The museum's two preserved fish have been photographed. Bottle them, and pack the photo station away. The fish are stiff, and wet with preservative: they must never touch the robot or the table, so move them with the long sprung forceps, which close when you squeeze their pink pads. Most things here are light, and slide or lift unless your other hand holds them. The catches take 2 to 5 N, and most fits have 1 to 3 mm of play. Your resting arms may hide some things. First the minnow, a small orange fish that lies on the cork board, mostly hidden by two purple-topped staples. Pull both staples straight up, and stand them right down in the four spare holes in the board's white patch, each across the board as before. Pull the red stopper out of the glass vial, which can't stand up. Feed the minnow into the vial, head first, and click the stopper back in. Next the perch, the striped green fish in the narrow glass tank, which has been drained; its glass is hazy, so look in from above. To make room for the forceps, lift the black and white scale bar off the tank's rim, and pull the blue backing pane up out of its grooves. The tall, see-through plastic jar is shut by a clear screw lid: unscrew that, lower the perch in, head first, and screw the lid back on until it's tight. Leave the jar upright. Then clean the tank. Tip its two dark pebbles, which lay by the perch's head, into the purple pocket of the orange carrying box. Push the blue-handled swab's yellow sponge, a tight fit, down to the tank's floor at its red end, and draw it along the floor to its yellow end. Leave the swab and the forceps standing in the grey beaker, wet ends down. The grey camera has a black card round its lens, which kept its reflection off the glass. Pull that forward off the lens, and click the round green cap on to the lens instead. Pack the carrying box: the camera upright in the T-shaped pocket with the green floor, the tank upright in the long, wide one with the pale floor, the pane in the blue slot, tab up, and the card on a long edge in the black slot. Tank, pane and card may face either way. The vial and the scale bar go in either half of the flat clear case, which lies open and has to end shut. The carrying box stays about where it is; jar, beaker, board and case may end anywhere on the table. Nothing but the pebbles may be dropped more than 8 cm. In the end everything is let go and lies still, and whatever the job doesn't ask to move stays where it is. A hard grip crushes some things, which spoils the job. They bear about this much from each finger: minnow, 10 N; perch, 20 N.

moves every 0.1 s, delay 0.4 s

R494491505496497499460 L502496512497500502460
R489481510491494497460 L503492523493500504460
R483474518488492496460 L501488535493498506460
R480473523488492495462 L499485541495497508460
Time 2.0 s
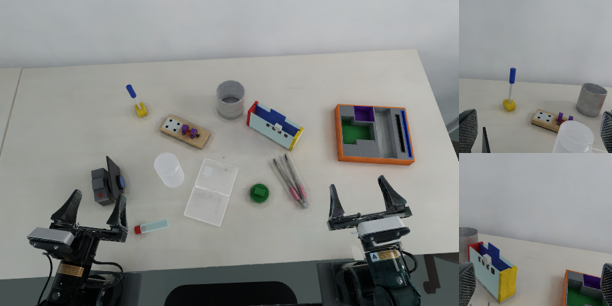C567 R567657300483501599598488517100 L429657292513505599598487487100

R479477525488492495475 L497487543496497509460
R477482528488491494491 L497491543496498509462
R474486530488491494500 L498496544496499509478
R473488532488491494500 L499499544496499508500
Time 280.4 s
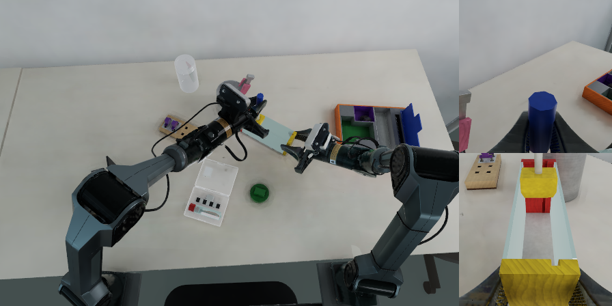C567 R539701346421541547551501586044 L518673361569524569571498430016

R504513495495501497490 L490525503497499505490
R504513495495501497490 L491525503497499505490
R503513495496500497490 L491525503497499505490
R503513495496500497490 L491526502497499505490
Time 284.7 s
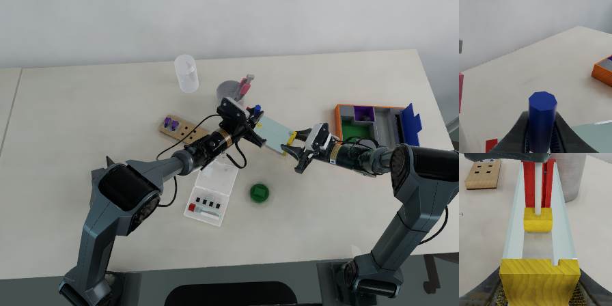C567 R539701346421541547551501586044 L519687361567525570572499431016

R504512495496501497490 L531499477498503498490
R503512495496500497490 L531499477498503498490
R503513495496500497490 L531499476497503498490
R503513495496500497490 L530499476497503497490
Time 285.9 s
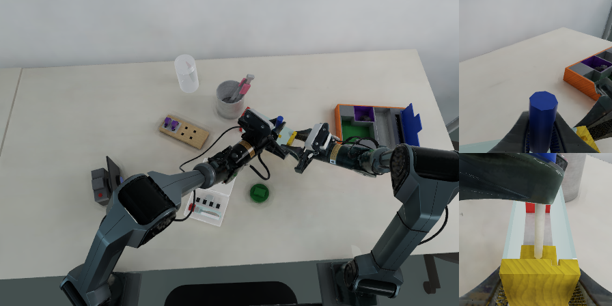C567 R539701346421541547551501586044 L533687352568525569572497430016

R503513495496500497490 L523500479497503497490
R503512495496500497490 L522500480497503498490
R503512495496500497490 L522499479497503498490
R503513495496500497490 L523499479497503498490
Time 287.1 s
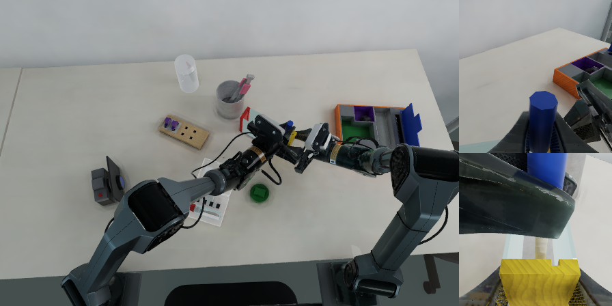C567 R539701346421541547551501586044 L539687349567525570573497432016

R503512495496501497490 L519499481497504497490
R503512495496501497490 L513494487498503497490
R503513495496500497490 L508488493499503496490
R503513495496500497490 L503484497500502496490
R503513495496500497490 L498479501501501496490
R503512495496500497490 L493474505503501496490
R503512495496500497490 L491470509504500496490
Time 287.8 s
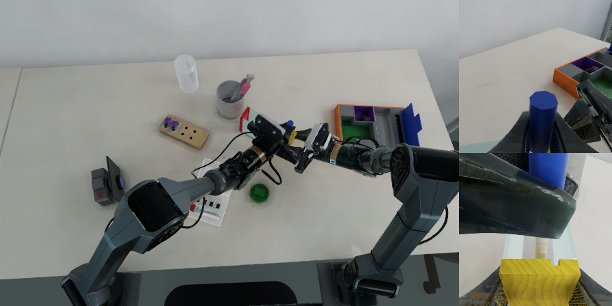C567 R539701346421541547551501586044 L539687349567525570573497431016

R503513495496500497490 L493460508505500497490
R503512495496500497490 L495451507507500498490
R503512495496500497490 L499443505508500498490
R503513495496500497490 L502437504509501497490
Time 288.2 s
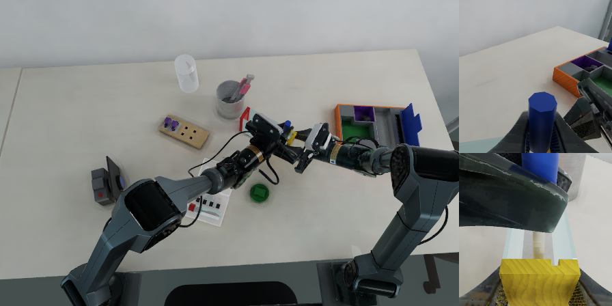C567 R539701346421541547551501586044 L538687349568526569572495431016

R503513495496501497490 L502432503508501497490
R504512495496501497490 L502428503506501496490
R504513495496500497490 L501426502506500496490
R504513495495501497490 L501426502506501495490
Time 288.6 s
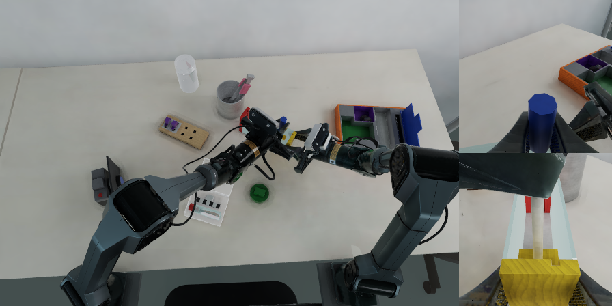C567 R539701346421541546551501586044 L534683351566530569572497431016

R504512495495501497490 L504436501507501494490
R504513495496501497490 L506445501507500492490
R504513495496501497490 L507451500508501491490
R504512495496500497490 L508454500508501491490
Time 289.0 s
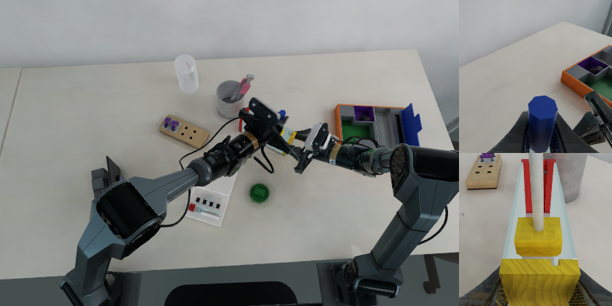C567 R539701346421541546551501586044 L532675351565535568572500431016

R504513495495501497490 L508454500507501491490
R504513495495501497490 L508454500508501491490
R504512495496501497490 L507460500507501492490
R504513495496501497490 L505473500505500494490
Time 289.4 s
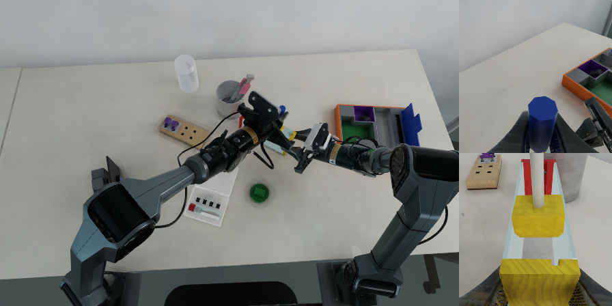C567 R538701346421541546551501586044 L532671351564536567572500431016

R504513495496500497490 L502495500
R504512495496500497490 L501509500
R504512495496501497490 L501511499
R504513495496501497490 L501510499
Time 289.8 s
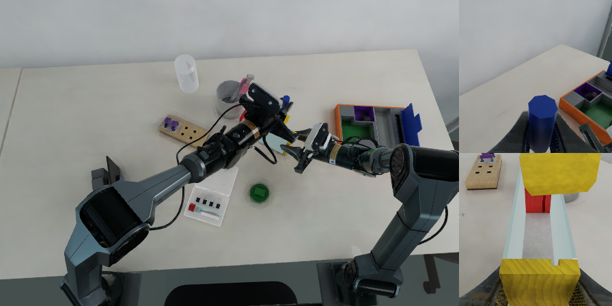C567 R539701346421541546551501586044 L533659352567526569572500431016

R504513495496500497490 L500508500
R504513495495501497490 L499506500
R504512495495501497490 L499504500
R504513495496500497490 L499503500
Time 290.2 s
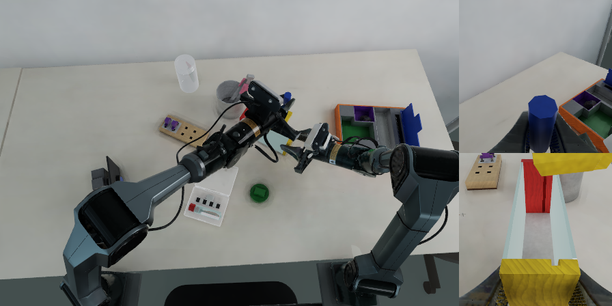C567 R539701346421541546551501586044 L534658352567525570572500431016

R504513495496501497490 L499503500
R504512495496501497490 L499502500
R504513495496500497490
R504513495495501497490
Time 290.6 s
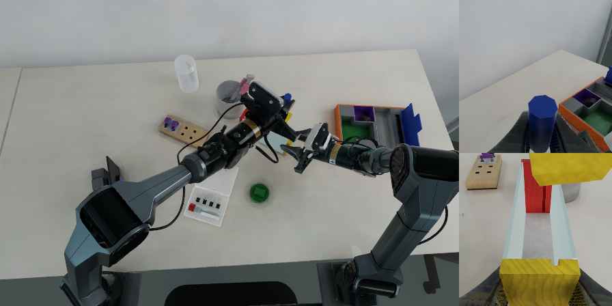C567 R539701346421541546551501586044 L534659352567525570572500431016

R504512495496501497490
R504512495496500497490 L503493496499502500490
R504513495496500497490 L507486492498504500490
R504513495496501497490 L499484496493502504490
R504512495496501497490 L490481502490499507490
R504512495496500497490 L476483510491496510490
R504513495495501497490 L465487517494493511490
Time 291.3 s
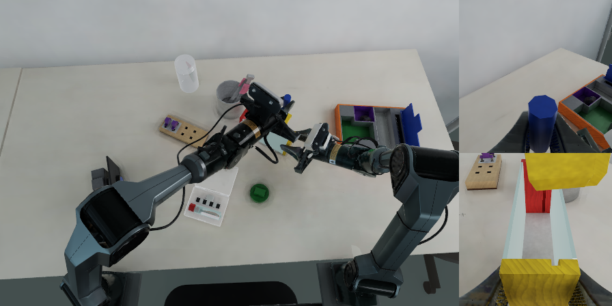C567 R539701346421541546551501586044 L534660352567527569572499430016

R504513495496501497490 L462491520496493510490
R504513495496501497490 L462490524499491508490
R504512495496500497490 L464488526503490506490
R504513495495501497490 L466485526505489505490
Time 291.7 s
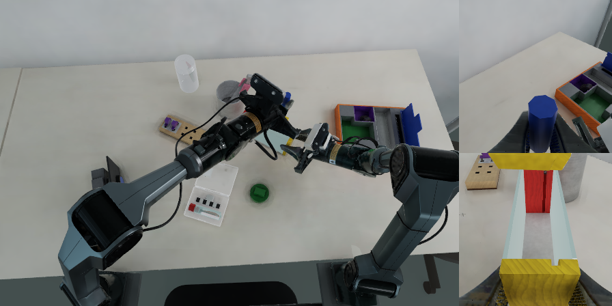C567 R539701346421541546551501586044 L531657352564540566572497431016

R502503497497501499490 L467481528507489503490
R500494498499500500490 L467477530509488501490
R500491499500500501490 L472477526508490500490
R502483499500501500490 L472474527510491498490
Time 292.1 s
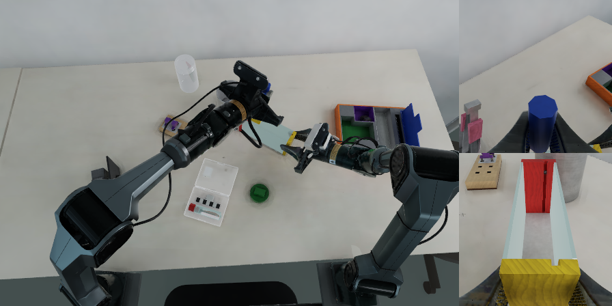C567 R539701346421541546551501586044 L519657358553548570579503439016

R505474500501502500490 L472472529511492498490
R505474501 L477474524510493497490
R515470505502507501490 L480482526508499496490
R525465509504511502490 L482490529507503495490
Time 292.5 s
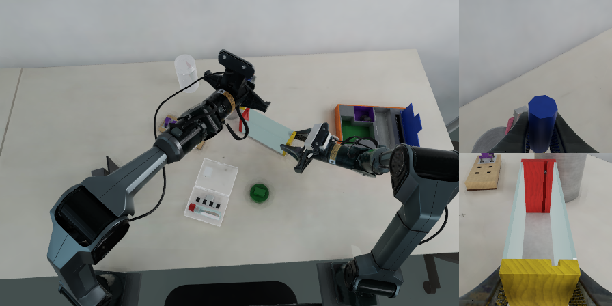C567 R539701346422541546552502586044 L509654367543544579585509448016

R530462511505513502490 L483496531506506496490
R534463511506514503490 L489505527503509495490
R536465510506515503490 L497510521501512494490
R534468509506514502490 L504511515500513493490
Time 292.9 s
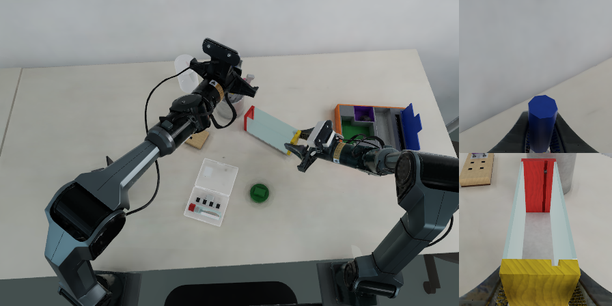C567 R543699346426546549557502582044 L501649375539536585588511455016

R536469508506515502490 L506517506496512495490
R538469507506516502490 L507522500493511498490
R536469506506515502490 L506523497492510499490
R537470505506516502490 L504514498495507500490
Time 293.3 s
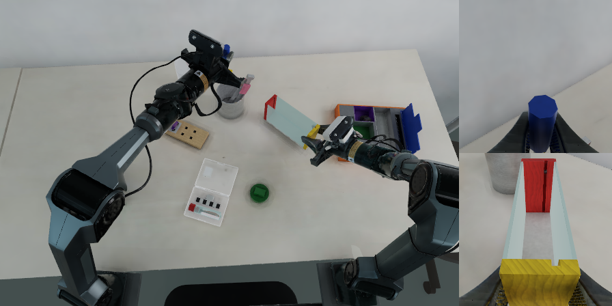C567 R555694349437548561570501572044 L496653383548532581584507447016

R538470503506516502490 L501504500498503500490
R536471502506515502490 L500496501
R537471500506515502490 L499493502
R538471498507516502490 L499493502
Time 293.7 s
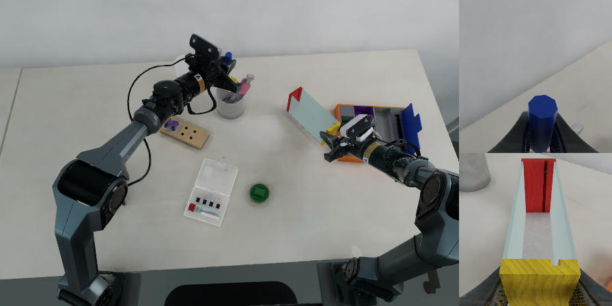C567 R569692350450550571582500557044 L498662383559537572578500437016

R535472497507515501490 L500493502
R536473496507516501490 L499494502
R538473494507516501490 L499496501
R535473494507515501490 L499497501
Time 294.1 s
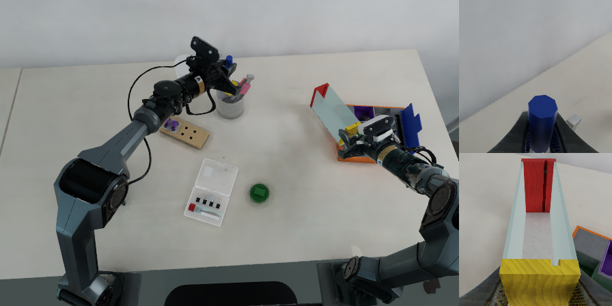C567 R582689350465551578591500541044 L498663383560538571577499436016

R536475492506515501490 L500498500
R535476490506515501490
R533477490507514500490
R521477496507509500490
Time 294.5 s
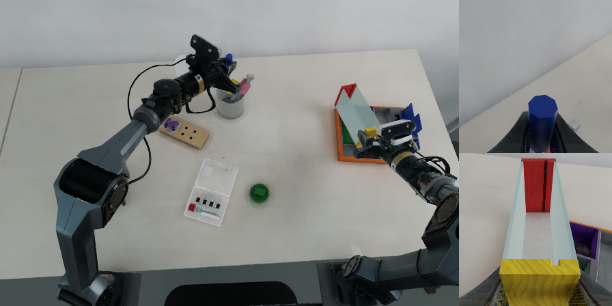C567 R595688347481552583597500523044 L498662384560537571577499436016

R517480497507507499490
R517483497507507499490
R516484497507507499490
R514485497506505499490
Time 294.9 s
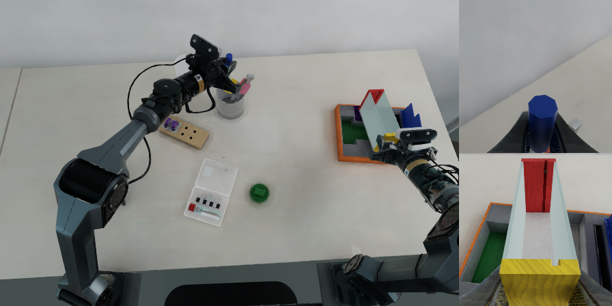C567 R607688342495554584600501506044 L498662384560537571577499436016

R512486498506504499490
R510486500506503498490
R506488502506501498490
R503491504506500499490
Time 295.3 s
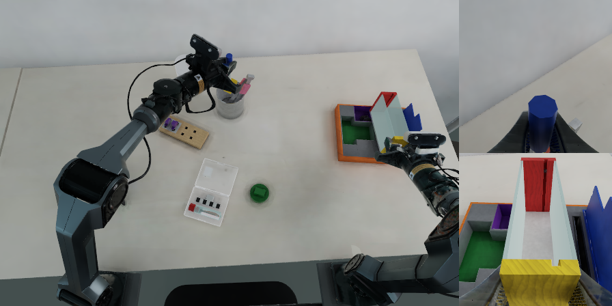C567 R612688340502554584600501497044 L498662384560537571577499436016

R501491506506499499490
R501490506507499499490
R501486507508499499490
R501483508508499499490
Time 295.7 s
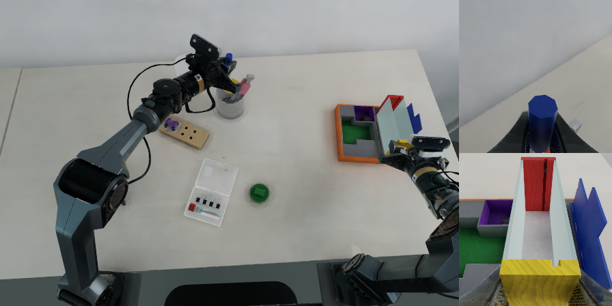C567 R615689338505554584600501493044 L498662384560537571577499436016

R501480508508499499490
R501479508509499498490
R501479508509499498490
R501479508509499498490
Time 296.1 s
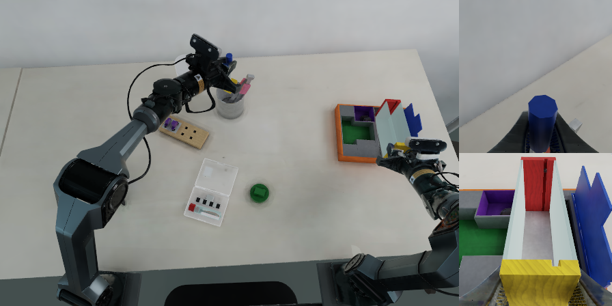C567 R615693337505556583600501493044 L498662384560537571577499436016

R501481508508500499490
R501484506506500499490
R501489504504499499490
R500493503
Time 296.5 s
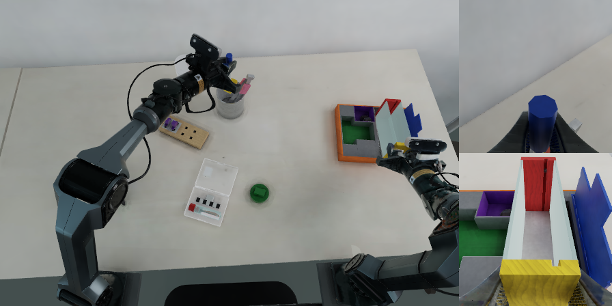C567 R615692337505555584600501493044 L498662384560537571577499436016

R500496502
hold
hold
hold
